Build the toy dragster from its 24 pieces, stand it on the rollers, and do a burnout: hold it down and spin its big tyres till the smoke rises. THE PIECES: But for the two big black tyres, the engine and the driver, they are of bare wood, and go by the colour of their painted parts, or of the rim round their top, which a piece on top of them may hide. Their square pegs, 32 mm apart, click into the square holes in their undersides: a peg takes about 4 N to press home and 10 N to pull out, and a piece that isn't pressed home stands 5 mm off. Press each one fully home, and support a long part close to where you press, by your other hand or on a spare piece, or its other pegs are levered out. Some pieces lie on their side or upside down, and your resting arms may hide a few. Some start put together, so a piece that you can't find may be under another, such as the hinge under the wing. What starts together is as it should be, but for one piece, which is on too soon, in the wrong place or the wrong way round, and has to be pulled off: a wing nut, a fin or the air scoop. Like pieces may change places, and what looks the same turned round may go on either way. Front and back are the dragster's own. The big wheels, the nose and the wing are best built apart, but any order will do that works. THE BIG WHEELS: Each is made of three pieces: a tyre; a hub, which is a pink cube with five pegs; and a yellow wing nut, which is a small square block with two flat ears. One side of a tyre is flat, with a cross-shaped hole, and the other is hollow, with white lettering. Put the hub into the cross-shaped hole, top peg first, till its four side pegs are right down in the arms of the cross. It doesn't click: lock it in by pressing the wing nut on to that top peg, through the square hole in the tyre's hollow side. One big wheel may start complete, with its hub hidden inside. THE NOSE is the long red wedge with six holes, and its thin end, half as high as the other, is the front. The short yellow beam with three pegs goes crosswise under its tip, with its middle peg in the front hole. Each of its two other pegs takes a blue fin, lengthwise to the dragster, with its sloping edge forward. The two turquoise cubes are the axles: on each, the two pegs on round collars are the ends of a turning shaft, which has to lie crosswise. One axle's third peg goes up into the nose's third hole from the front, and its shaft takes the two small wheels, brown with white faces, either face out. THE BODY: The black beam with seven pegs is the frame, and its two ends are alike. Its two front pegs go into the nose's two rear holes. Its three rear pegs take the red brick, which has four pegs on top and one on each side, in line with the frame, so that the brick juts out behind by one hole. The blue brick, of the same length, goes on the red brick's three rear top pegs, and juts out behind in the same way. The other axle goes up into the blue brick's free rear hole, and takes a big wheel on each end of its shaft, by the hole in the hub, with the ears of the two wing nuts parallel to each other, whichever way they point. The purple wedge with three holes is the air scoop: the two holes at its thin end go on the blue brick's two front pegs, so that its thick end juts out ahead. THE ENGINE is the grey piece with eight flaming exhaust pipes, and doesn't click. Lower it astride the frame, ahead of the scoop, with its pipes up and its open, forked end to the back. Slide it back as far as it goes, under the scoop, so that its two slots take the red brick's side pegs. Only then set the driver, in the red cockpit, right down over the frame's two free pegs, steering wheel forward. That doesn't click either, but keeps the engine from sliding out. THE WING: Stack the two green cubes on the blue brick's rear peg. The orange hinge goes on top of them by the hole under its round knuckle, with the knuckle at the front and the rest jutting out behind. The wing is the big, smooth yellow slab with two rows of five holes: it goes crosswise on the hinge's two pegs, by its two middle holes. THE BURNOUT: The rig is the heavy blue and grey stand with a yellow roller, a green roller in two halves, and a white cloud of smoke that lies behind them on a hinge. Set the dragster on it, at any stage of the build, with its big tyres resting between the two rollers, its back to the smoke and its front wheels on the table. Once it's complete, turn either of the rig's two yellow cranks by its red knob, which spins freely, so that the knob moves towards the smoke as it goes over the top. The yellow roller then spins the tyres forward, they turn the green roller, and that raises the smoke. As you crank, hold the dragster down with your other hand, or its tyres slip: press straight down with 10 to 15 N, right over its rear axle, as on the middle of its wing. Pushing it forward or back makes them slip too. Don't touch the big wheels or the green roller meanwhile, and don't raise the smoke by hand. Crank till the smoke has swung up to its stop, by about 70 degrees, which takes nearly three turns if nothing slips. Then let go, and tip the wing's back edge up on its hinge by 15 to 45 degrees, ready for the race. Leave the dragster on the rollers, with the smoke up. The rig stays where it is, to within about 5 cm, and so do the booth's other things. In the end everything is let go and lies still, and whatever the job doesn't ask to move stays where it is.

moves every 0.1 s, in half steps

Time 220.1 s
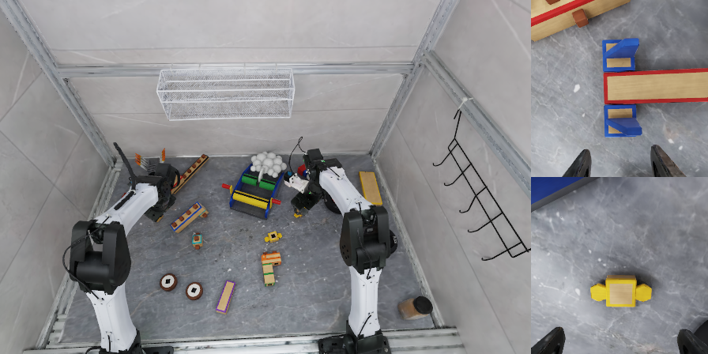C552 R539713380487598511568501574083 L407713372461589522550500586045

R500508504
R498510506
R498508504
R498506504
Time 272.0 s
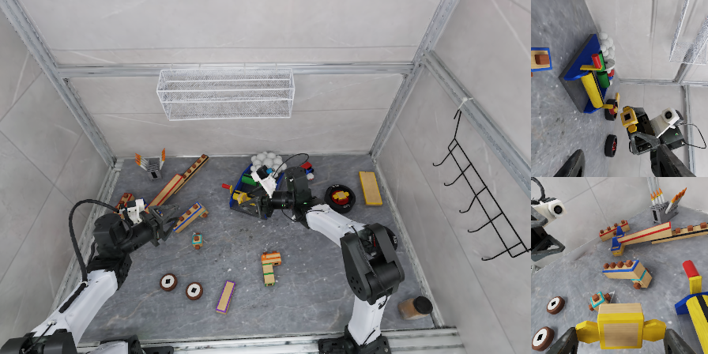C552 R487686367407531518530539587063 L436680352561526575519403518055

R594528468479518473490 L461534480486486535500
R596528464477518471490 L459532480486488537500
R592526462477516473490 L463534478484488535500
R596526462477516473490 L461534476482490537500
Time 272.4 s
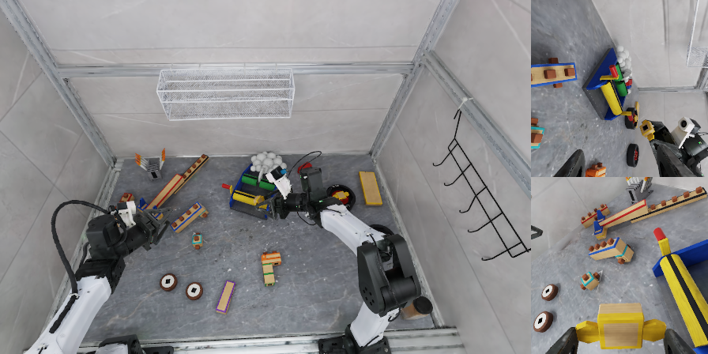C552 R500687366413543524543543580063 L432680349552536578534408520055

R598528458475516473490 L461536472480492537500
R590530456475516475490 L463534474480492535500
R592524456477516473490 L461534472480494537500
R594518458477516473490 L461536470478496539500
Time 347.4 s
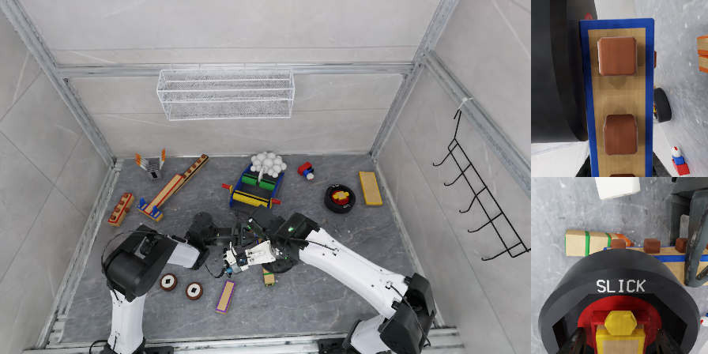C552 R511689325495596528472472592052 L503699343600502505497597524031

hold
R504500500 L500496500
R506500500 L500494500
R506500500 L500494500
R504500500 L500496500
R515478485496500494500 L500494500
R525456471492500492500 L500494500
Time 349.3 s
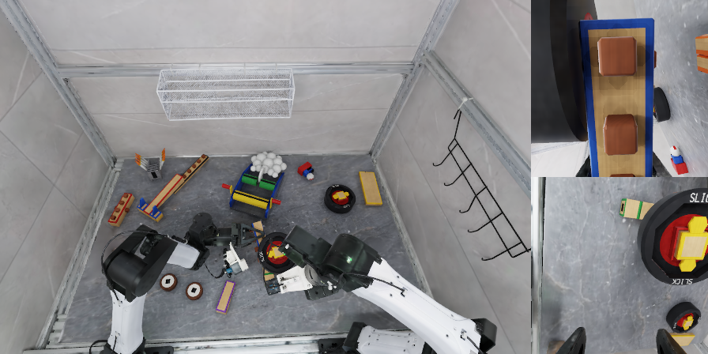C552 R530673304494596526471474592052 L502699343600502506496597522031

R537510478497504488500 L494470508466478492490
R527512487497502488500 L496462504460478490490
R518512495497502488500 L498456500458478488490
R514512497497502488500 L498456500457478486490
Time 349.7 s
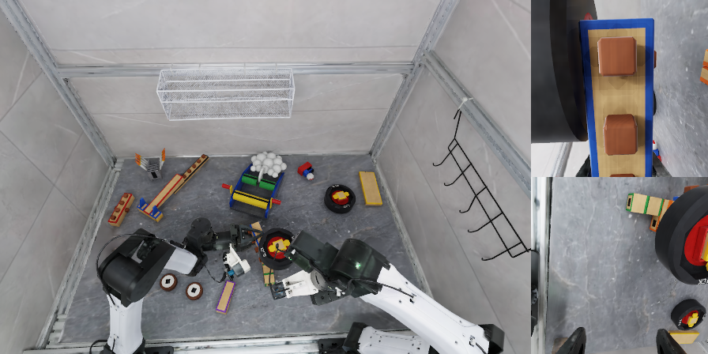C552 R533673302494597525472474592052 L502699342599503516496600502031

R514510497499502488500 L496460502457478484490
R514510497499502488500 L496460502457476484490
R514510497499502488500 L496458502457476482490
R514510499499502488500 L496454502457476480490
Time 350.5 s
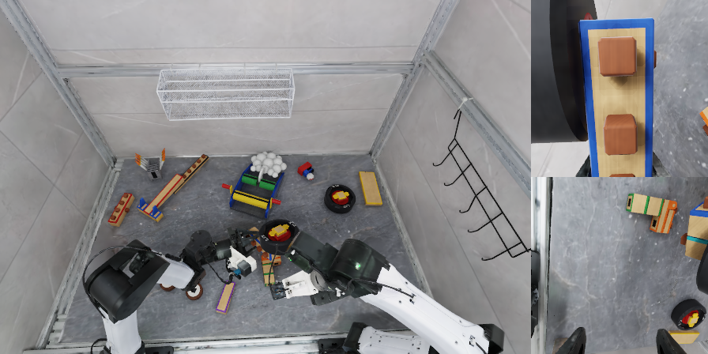C552 R533673302495597525472474592052 L501697340593506535511589456031

R514510499499502488500 L494454504461476472490
R512508499496502490500 L492456504461474470490
R508506498498500492500 L492458502461474470490
R504504500 L492458504461474468490
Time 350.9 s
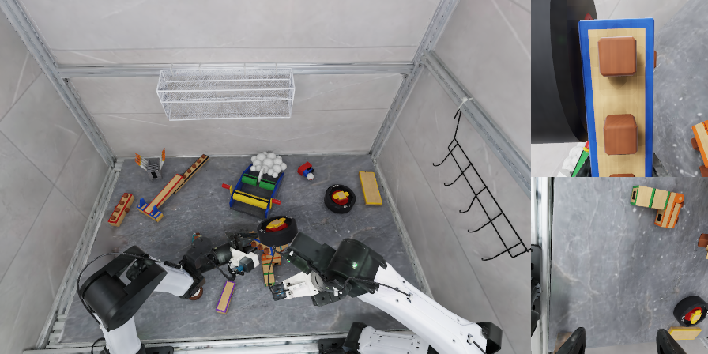C552 R534674301498597525471476593052 L501697339589507544524576440031

R504502500 L492456504463474466490
R502502500 L490458506463474466490
L490458504463474466490
L490458504466474464490
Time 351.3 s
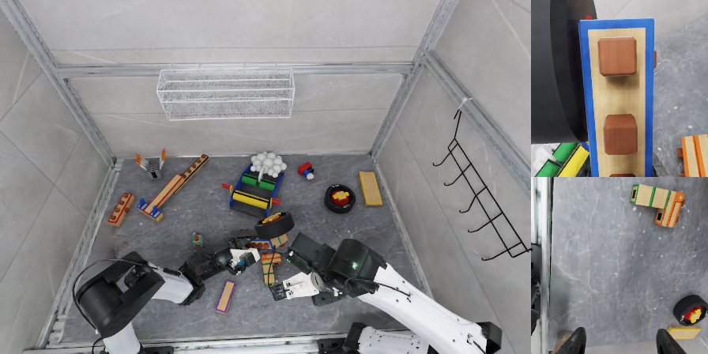C552 R534674301499597525471476593052 L501696337584508553539559429031

L490460504466474462490
L490464504466472462490
L490464506466472460490
L490458504468472459490
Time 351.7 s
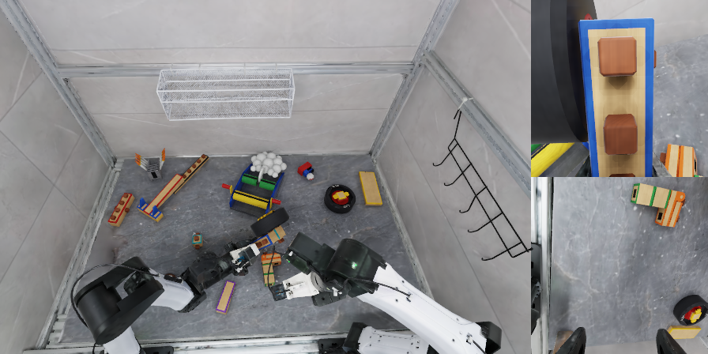C552 R534674301499597525471476593052 L500697336579510561554538425031

L488458505470472459490
L486460505470470459490
L486464503470470459490
L486466503472470457490
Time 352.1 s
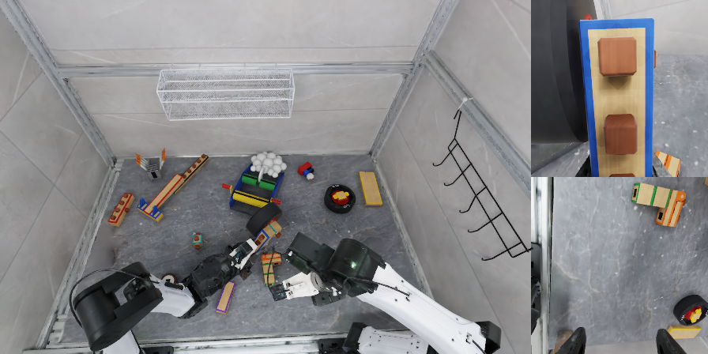C552 R534674301499597525471476593052 L500697335572511569567515428031

L486468503472470457490
L484470505474470457490
L486472505474468457490
L486476505474468457490
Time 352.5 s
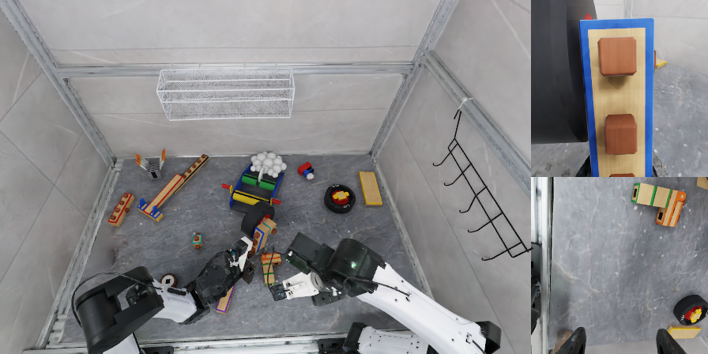C552 R534674301500597525471476593052 L499698334564512576577492437031

L490478506476468455490
L492478508476468453490
L494476508478468451490
L494476510480468451490
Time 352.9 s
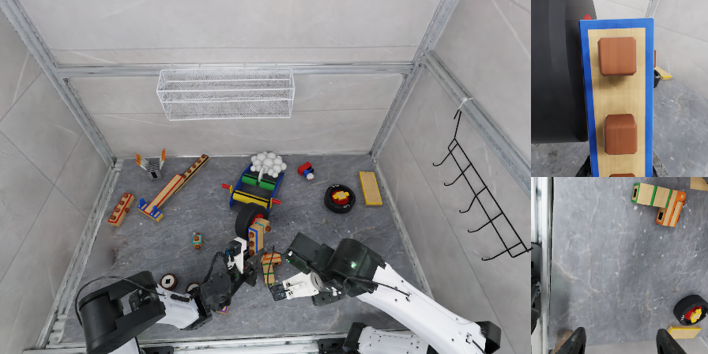C552 R534674301500597525471476593052 L499698332555512582581469450031

L496478510482468451490
L494478508482468449490
L492478506484468447490
L492478506486468447490
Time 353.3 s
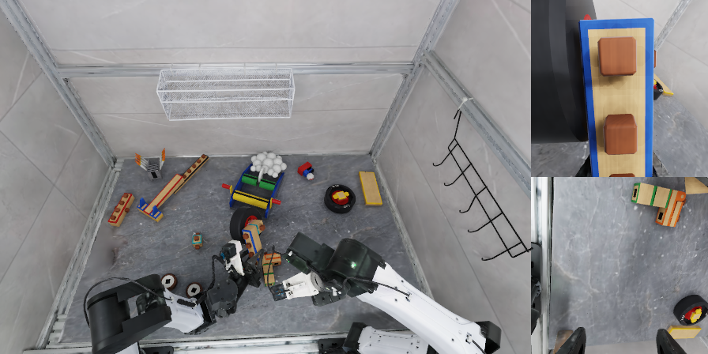C552 R534674301500597525471476593052 L498699331546511588578448465031

L492478506486468445490
L492478506488468445490
L492480504489468443490
L490484502491468444490
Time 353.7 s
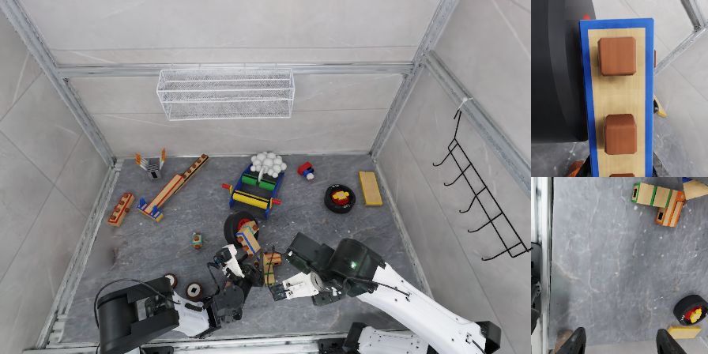C552 R534674301500597525471476593052 L498699331537509593568429480031

R497510528498496500500 L490486500491468444490
R494520554498492500500 L488490499490468446490
R501528576496492498500 L490490502492472452490
R506528582498490496500 L490492502494474458490
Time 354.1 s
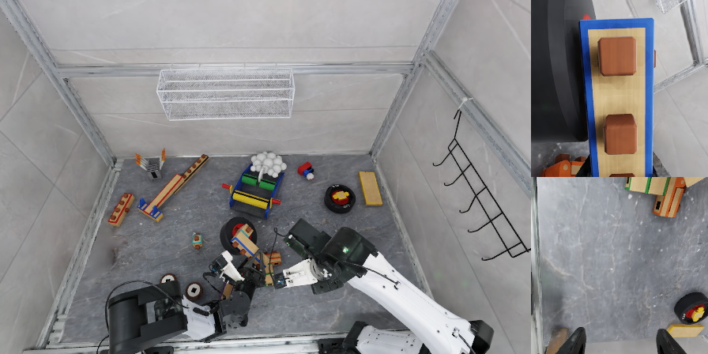C552 R536678309504597522472480594052 L497699330527507596550414492031

R510524581498488496500 L490496502496478466490
R514518581500488496500 L492498502497480472490
R518514583502488494500 L492500502499484478490
R520510587506490492500 L494500500499486482490
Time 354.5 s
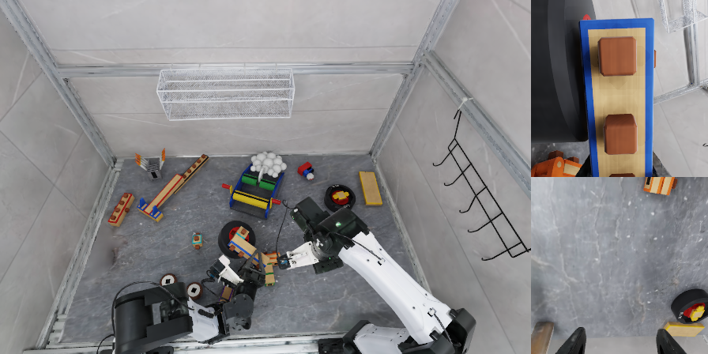C552 R541683321510598519472484595052 L496699329520505598538408497031

R513500571508490494500 L496498500499488486490
R515498575508490494500 L498498500501490488490
R520500583508492494500 L500500502500490492490
R528506593506494492500 L500504500500490492490
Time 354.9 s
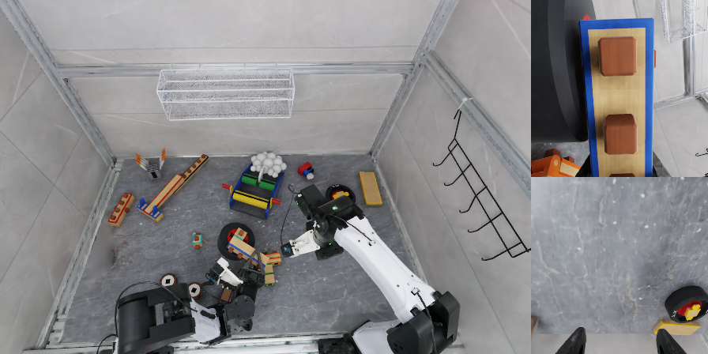C552 R545686331514597518470487594052 L496699329517505598531405499031

R519502571506494494500 L500502500500492496490
R517500571506492492500 L500500500500494496490
R521500577506494492500 L498500502500494498490
R530506589505496488500 L500500502500494498490
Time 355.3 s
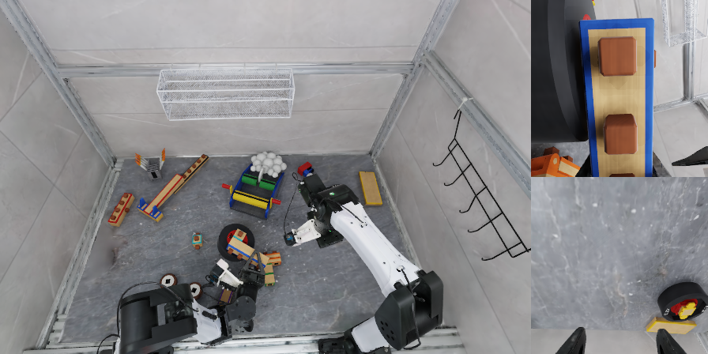C552 R548689341519597517469489595052 L496699329516504599528404500031

R525502569504496492500 L500500500500494498490
R525502569506494490505
R529500573506494490505 L502502500500494500490
R536506588505498488500 L502504500
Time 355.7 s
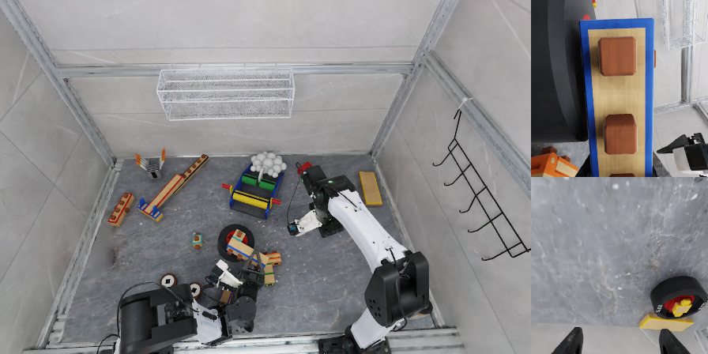C552 R551692349523596516468491594056 L496699329515504599525403500031

R527504569504498490500 L502504502
R527506569504496490500 L506508500500500508490
R531504571505496488500 L512512499499506512490
R538508588503498486500 L520514497499510516490
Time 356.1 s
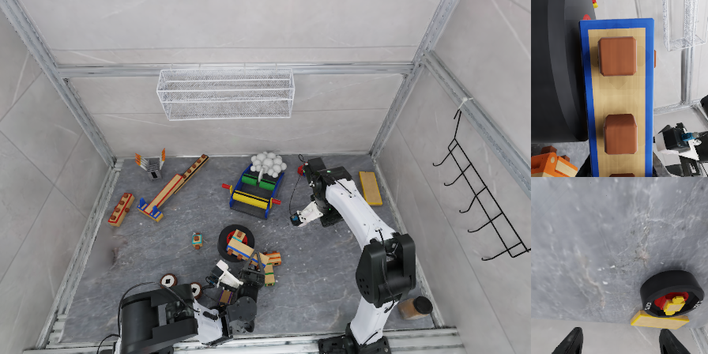C552 R556697361528595515469494595056 L496699329514504599524403500031

R533504566503498488500 L518514497499508516490
R537508562499498486500 L514514499499506516490
R541508560493496484500 L512512499499504516490
R545508566493498484500 L510512498499504516490
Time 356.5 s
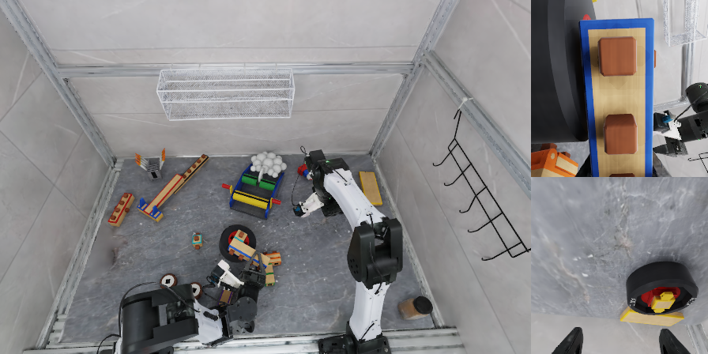C552 R560700372534593514469497595056 L497700328516504599525403500031

R547516564491498484500 L510510498499504516490
R544512552491498484500 L508510500499502516490
R538506550495498486500 L508510500499502514490
R532502537497498488500 L508510500499502514490
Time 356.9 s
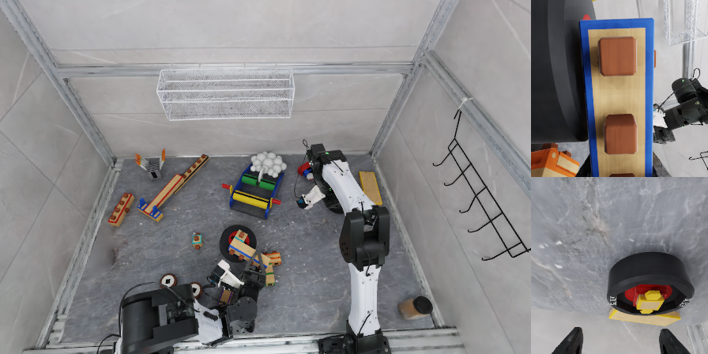C552 R565705382539591511470501595056 L497700328517505598525403500031

R529500529497498488500 L508508500499502514490
R523496527498498490500 L508508500499502514490
R521496527500498492500 L508508500501502514490
R519496523500500492500 L508508500501502514490
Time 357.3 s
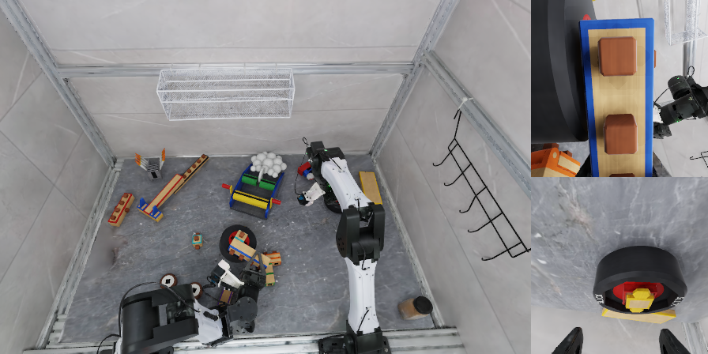C552 R566706386542590512470502595056 L497700328517505598526403500031

R519496519500500494500 L508508500501502512490
R519496519500500494500 L508506500501502512490
R519496519500500494500 L508504500502502510490
R517496519502500494500 L508504500502502510490
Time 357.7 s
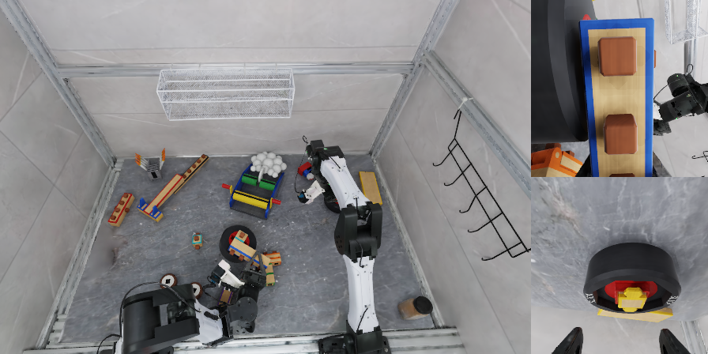C552 R567706389543589512471501596056 L497701328517505598527404500031

R517496515 L506504500502502510490
R516494509 L506502500502502510490
R516492509 L506504500500502510490
R514492509 L506504500500502510490
R514492507 L506504500500502510490
R514492507 L506504500500502510490
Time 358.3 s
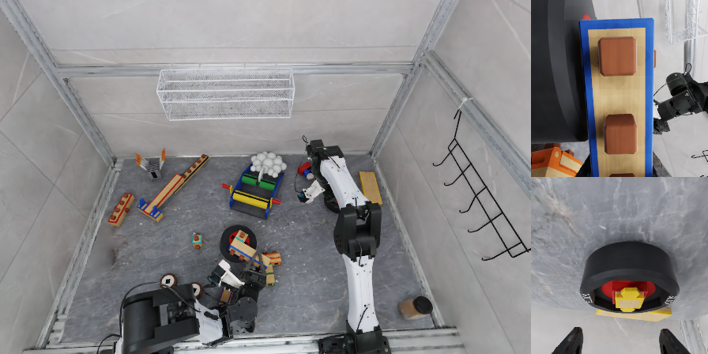C552 R567707389544589512471501596056 L497701328517505598527404500031

R514492507 L506504500500500510490
R514492507 L506502500502500510490
R514492507 L504500500502500508490
R514492507 L504502500502500506490
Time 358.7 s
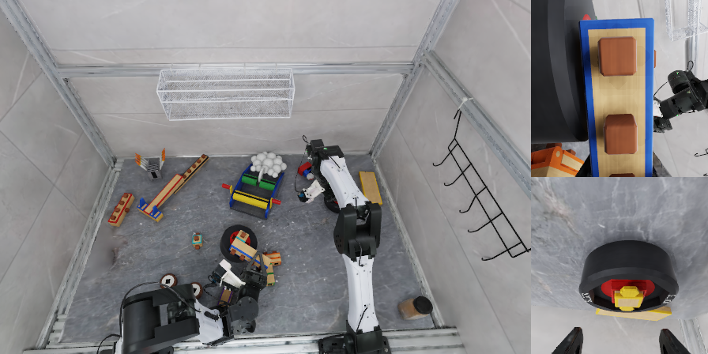C552 R567706390544589513471501596056 L498701328518506598529404500031

R514494505
R510496502
R504500500
hold
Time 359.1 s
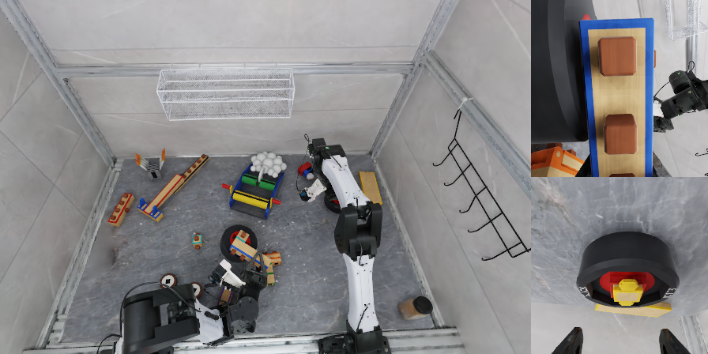C552 R569706391545588513471501596056 L498701328518506598530405500031

R504506508500500498500
R505510518
R507514522502502496500
R507510516
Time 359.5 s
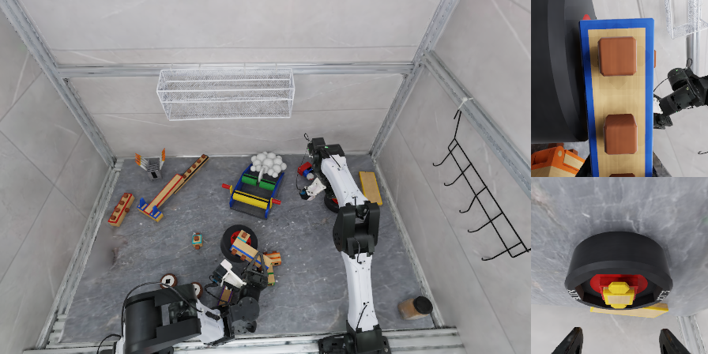C552 R569708393546588514471500596056 L498702328518506598531405500031

R508510506
R508508504
R510510504
R508512504
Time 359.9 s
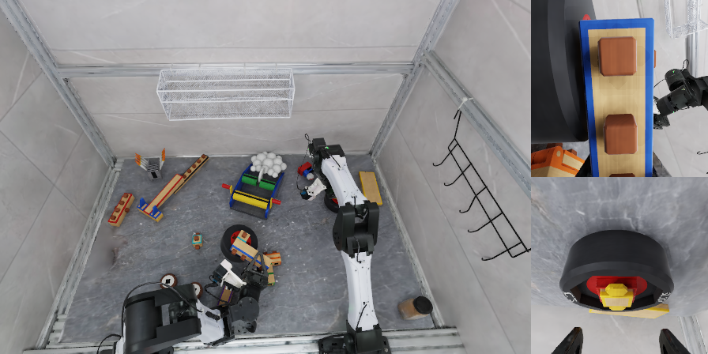C552 R570708394546587514472500596056 L498701328518505598531405500031

R508516502
R508522500
R506520498
R506514498
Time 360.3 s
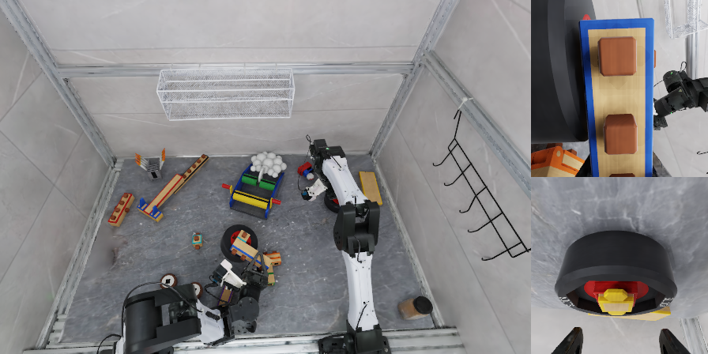C552 R571710394547587514472500596056 L498701328518505598531405500031

R502508498
R502504498
R500504498
R500504498
R500504498
R500504498
R500504496
R500504498
R500504498
R500504496
R500504496
R500504498
R506508496
R510510494
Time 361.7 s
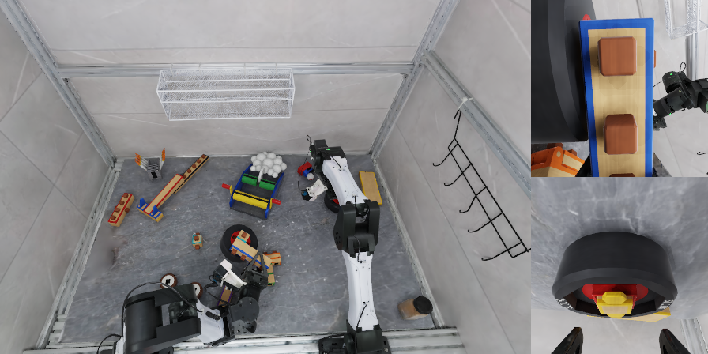C552 R572711395547587513472500596056 L498701328517505598531405500031

R510510494
R510504496
R508498498504500500500
R506498496
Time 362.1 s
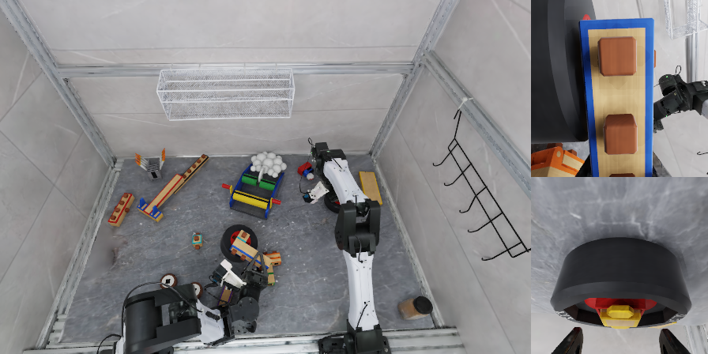C552 R573715394547588511472502596056 L498701328517505598531405500031

R506494496506500498500
R504482500508500498500
R504476502508500500500
R502468504510500500500
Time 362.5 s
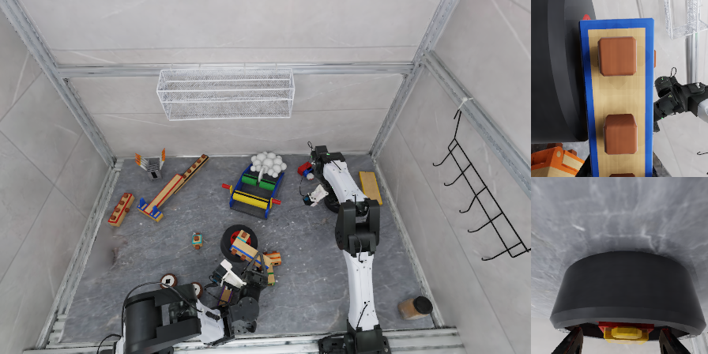C552 R574717393548587510473503596056 L498701328517505598531405500031

R502466504508500500500
R502466502508500500500
R500466502508500500500
R500466502508500500500
R502466502508500500500
R500468502508500500500
R500466502508500500500
R500466502508500500500
R500466502508500500500
R500468502508500500500
R500468502508500500500
R500470502508500500500
